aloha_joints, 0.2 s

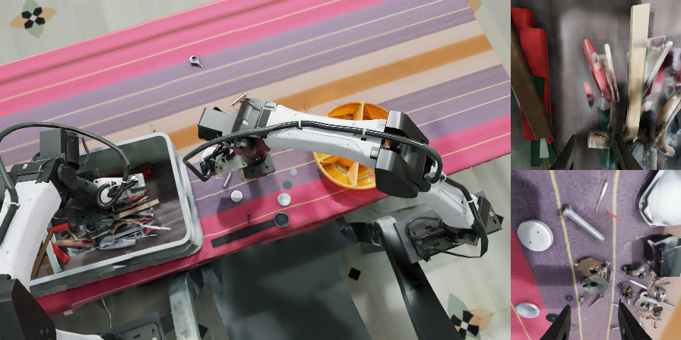R joints 53 139 121 -74 0 -35, 282 -21 39, -2 -2 -100, 100 -4 -1, 42. L joints -11 102 68 -56 6 82, 305 313 55, -2 -10 -99, -100 5 2, 33. Camera 56 60 908, 24 -9 -97, -34 -94 0
[-0.195, 1.788, 1.191, -0.981, 0.111, 1.427, 0.36, 0.919, 2.425, 2.111, -1.286, 0.008, -0.613, 0.46]

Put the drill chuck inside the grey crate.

[-0.190, 1.774, 1.197, -0.993, 0.136, 1.432, 0.35, 0.919, 2.425, 2.111, -1.286, 0.008, -0.613, 0.47]
